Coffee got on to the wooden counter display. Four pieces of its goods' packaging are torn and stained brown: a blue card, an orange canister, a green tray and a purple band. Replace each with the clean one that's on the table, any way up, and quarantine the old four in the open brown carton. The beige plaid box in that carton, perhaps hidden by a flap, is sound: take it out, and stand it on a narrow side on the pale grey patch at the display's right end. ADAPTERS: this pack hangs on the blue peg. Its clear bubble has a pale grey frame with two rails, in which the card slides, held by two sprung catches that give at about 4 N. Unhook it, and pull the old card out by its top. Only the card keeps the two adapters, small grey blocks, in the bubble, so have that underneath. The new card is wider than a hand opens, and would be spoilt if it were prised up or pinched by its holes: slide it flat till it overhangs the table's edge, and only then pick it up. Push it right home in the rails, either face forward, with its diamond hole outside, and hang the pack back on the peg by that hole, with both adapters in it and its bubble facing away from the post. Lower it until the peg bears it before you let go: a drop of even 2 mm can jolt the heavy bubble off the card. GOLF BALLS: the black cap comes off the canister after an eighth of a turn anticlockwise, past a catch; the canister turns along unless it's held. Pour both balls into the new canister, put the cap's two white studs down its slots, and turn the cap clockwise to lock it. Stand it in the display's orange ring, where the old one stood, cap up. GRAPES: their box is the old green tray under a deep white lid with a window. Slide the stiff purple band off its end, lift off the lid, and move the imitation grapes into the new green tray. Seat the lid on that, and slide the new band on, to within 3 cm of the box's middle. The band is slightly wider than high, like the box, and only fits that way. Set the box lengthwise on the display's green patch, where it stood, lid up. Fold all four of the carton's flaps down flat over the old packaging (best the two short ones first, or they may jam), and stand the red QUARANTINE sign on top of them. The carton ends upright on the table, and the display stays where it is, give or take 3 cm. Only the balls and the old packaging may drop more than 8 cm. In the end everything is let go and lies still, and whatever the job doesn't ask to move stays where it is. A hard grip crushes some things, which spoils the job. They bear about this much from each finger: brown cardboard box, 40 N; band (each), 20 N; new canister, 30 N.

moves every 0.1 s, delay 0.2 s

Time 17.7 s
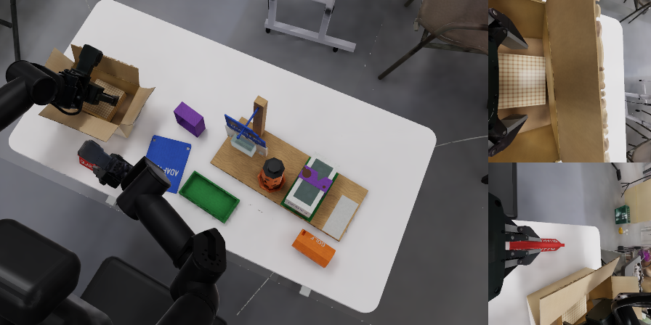C573 R391824347439570536550500586025e469755262 L390826407520590539588500453106e334743328

R499499500500500500507 L500506500
L499505500
R501498499 L499505500
R502496498e507495503 L499507500
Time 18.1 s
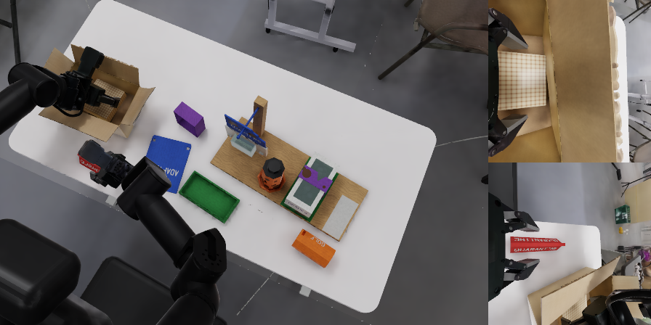C573 R391824347439570536551500586053e470754262 L390829407520590538588500453106e335744328

R502497499e507495504 L500506500
R504496499 L500505500
R504495498 L499506501
R504496498 L500505501
